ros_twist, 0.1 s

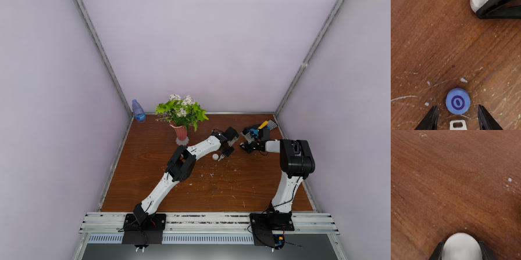R 454 -263 14, 54 40 -74, 59 -81 0, 38. L 394 -137 41, 30 -33 -90, -75 -66 0, 41. Camera -128 61 891, 63 0 -78, 0 -100 0

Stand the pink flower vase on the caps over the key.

right_twist: {linear: {x: -0.024, y: 0.004, z: 0.125}, angular: {x: 0.00, y: 0.09, z: -0.01}}
right_gripper: {position: 0.028}
left_twist: {linear: {x: -0.041, y: 0.082, z: 0.048}, angular: {x: -0.07, y: -0.08, z: -0.06}}
left_gripper: {position: 0.041}
